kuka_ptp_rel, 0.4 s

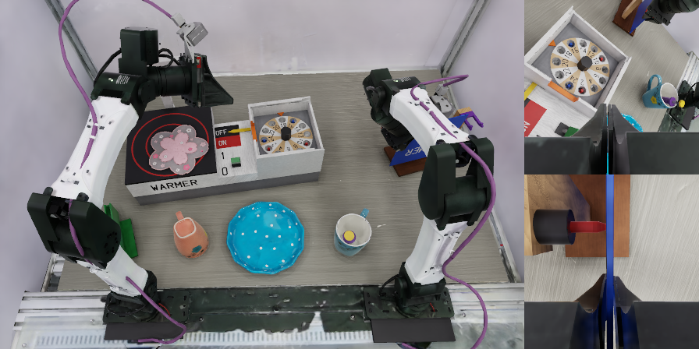R joints 8 106 88 -67 42 81, 368 -339 127, 17 -64 -75, -96 -26 1, 3. L joints -12 93 97 -39 50 -4, 367 96 330, 37 -86 -36, -71 -51 48, 0. Camera -193 7 938, 51 2 -86, -1 -100 -3

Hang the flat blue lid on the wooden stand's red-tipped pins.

R: PTP_REL {A1 0.07, A2 0.03, A3 -0.01, A4 0.22, A5 0.12, A6 -0.08}
R: GRIP(0.0)
